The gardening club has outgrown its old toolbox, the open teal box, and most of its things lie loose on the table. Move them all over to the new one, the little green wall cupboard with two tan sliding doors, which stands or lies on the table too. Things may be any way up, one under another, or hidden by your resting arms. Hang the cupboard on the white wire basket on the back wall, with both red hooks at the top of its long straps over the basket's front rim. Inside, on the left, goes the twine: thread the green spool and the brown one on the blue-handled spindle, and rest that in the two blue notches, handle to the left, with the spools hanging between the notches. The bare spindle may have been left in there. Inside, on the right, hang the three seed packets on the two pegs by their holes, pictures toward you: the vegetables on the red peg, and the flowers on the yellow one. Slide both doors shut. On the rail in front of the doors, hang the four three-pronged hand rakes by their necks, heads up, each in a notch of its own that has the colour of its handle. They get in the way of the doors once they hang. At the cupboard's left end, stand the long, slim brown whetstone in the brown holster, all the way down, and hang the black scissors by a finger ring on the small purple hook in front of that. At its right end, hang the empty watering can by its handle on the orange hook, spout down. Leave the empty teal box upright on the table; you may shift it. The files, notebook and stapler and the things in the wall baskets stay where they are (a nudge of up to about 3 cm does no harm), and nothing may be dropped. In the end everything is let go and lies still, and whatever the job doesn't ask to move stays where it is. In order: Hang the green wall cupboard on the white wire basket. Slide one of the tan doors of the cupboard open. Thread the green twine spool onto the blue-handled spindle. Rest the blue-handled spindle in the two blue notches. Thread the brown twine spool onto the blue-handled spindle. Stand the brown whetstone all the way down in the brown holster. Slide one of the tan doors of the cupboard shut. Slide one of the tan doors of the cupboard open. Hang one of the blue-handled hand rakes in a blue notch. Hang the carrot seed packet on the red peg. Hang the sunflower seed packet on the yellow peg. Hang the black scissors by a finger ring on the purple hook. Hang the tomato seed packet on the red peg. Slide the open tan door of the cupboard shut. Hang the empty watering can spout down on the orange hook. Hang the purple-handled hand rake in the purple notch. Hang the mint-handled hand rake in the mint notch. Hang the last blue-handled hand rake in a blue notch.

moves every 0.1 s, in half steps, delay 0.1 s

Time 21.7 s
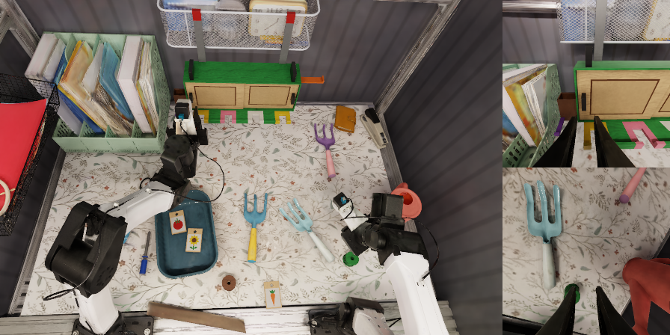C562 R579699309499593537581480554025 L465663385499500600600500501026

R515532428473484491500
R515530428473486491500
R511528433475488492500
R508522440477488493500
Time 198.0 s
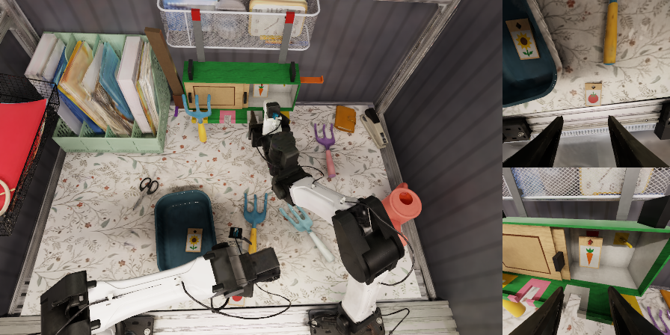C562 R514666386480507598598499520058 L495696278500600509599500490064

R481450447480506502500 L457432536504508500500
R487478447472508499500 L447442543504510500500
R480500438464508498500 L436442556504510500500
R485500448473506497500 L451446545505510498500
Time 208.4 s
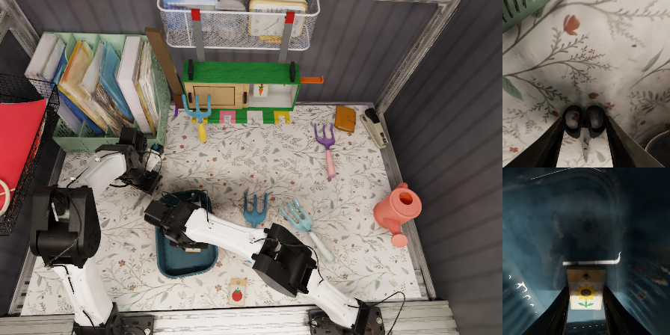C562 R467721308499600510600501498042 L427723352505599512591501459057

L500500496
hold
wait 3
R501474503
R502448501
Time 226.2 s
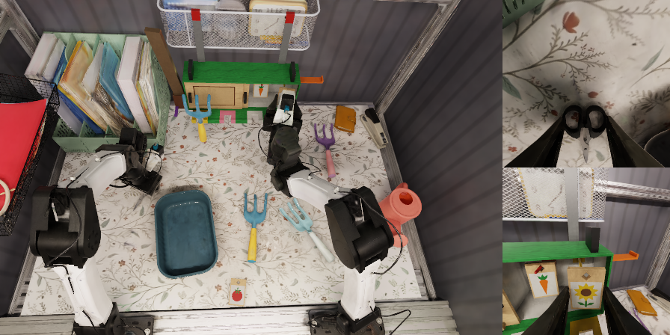C562 R531659395514490598599500486043 L427723352505599511591500459057

R497508501
R499506502
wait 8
R503504508502502501490
R505504515
R504504521
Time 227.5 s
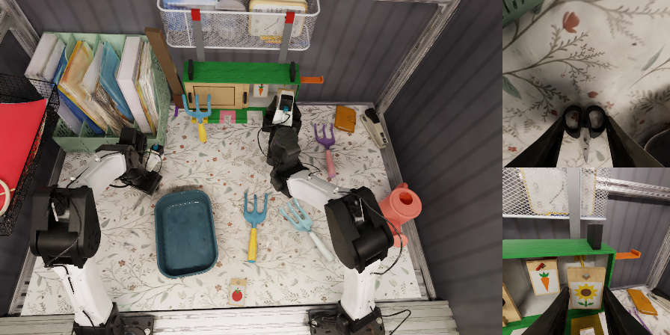C562 R531660395514491599599499486043 L427723352505599511591500459057

R504502528504504502490
R505496524504504502490
R507494520504504502490
R509494519504504502490
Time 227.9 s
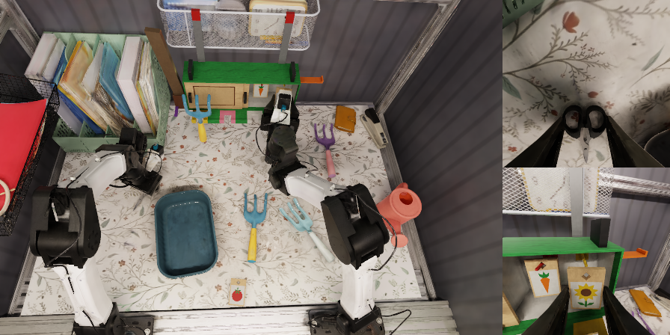C562 R529661397514490599599499486043 L427723352505599511591500459057

R510494522504504502490
R510496522504504502490
R509496519
R511496520504504502490
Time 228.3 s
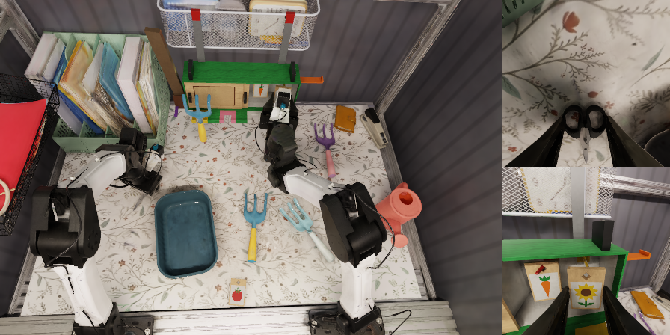C562 R529661398514490599599500486043 L427723352505599511591500459057

R510496517
R511498515
R510498513
R511496511
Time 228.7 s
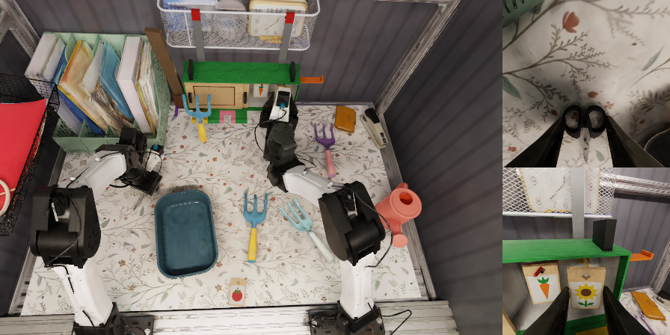C562 R529661399514489598599500486043 L427723352505599511591500459057

R511494511
R510496508
R507496505
R504498502
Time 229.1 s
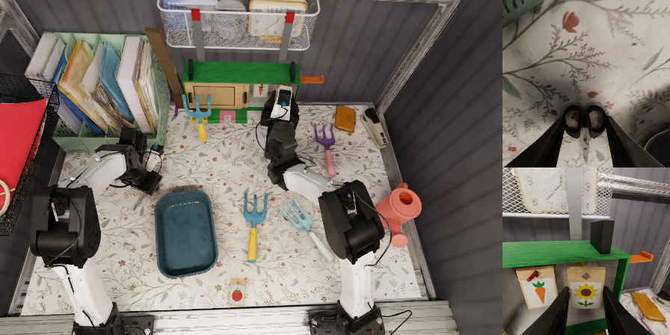C562 R530661400515488598599500485043 L427723352505599511591500459057

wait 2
R501502503
R500502504
R499502508
R500502511
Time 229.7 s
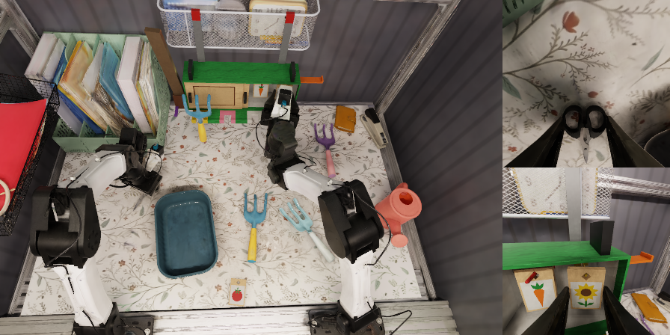C562 R530661401515488598599501485043 L427723352505599511591500459057

R500504511502502501490
R500506511
R500506511
R502504512
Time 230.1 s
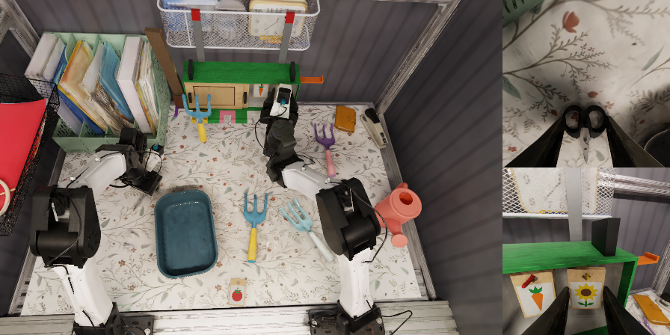C562 R530661403516487598599501484043 L427723352505599511591500459057

R501504509
R502504505
R501506503
R500506500
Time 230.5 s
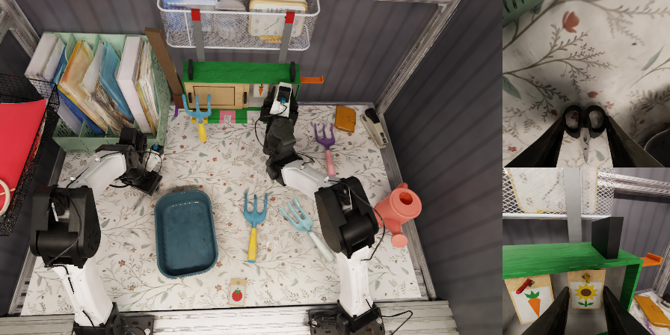C562 R530661404516486598599502484043 L427723352505599511591500459057

R500506500
R500504500
R500506500
R500506500
R500504500
R500504500
R500504500
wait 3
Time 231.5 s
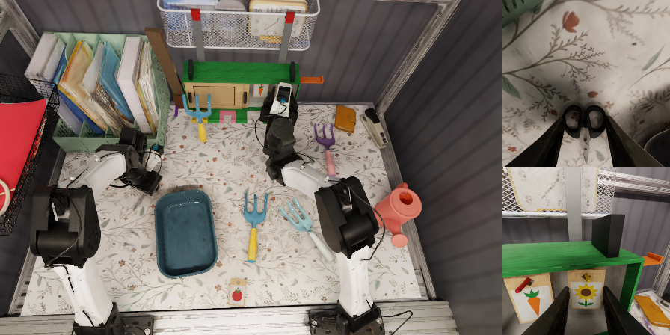C562 R530661404516487598599501484043 L427723352505599511591500459057

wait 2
R498500499500500500514 L500476500
R498500499500500500509 L499452502
R498500499500500500508 L505432509514496497490
R496500498 L512412524529492493490
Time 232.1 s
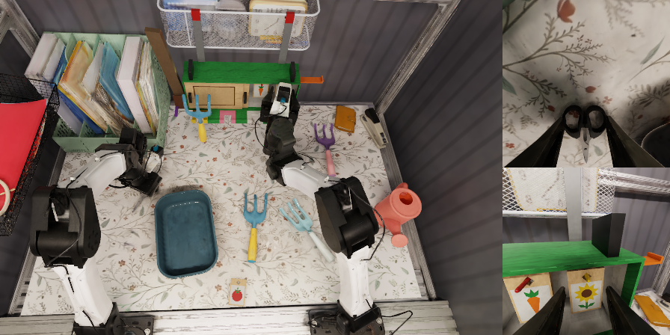C562 R530661404516487598599501484053 L427723350505600508591499459057

R496502490 L518406536544488488490
R493504480 L524416540550484484490
R491508455 L529430545553484483490
R487506432 L531434550555484482490
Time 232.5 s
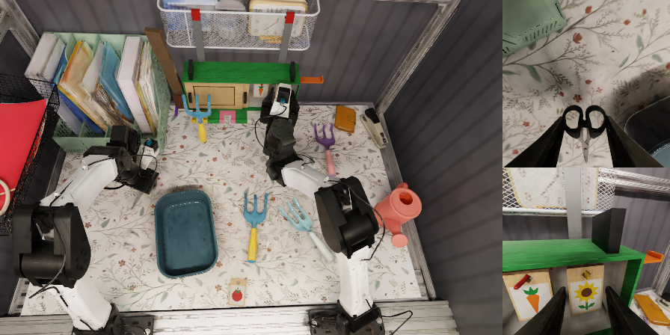C562 R530663403516487598599501484051 L428711350507597522593501464057

R481504414 L531430556558484481490
R479504411 L530422562562482480490
R479512409488498502500 L528420564560484482490
R484506409480498507500 L526422563557484483490
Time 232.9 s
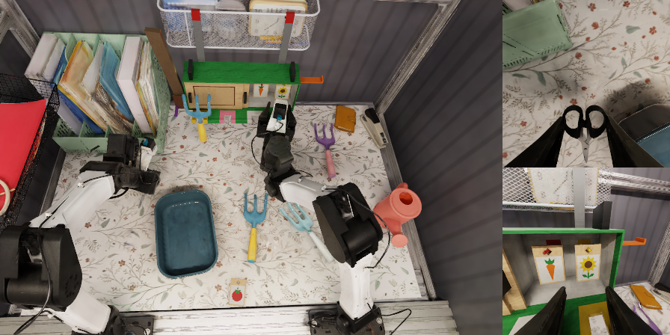C562 R527667392515490598599500485051 L431706351511591540596501472057

R489498413476500510500 L523426559552486485490
R489500413473500513500 L522430557552486485490
R487512410469500513500 L521428554552488485490
R489526413468500510500 L517428553551488487490
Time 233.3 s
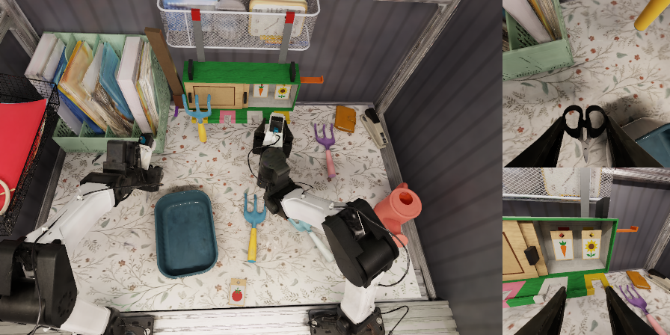C562 R524669379513502599599500487051 L435701354513582555598499478057

R489534411463500511500 L516422554553486487490
R490538409463500511500 L516420554553486487490
R494536411464500509500 L515420552553486487490
R493536406464502509500 L513420551553486487490
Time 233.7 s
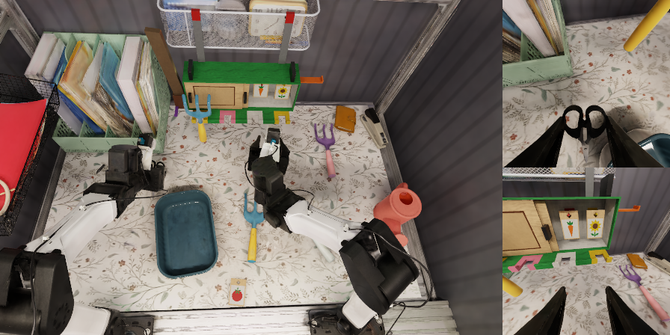C562 R520672368510518598599502490051 L437699355514575565598497482057

R494540404462502508500 L512418548556484486490
R496542405462502508500 L513418547556484486490
R499540404460502507500 L513416547556484486490
R501538403460502507500 L512410548558484485490
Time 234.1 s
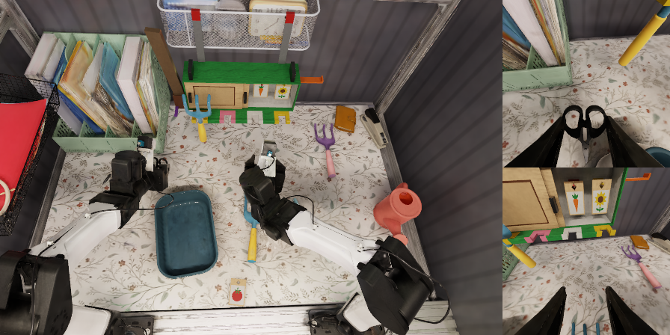C562 R516678353506538592600504492051 L440696358513563576599495487057

R498530406464502509500 L511410546556484484490
R491522407465500511500 L510412543556484484490
R487520406465500511500 L511414541556484484490
R488518408465500511500 L510418539556484484490
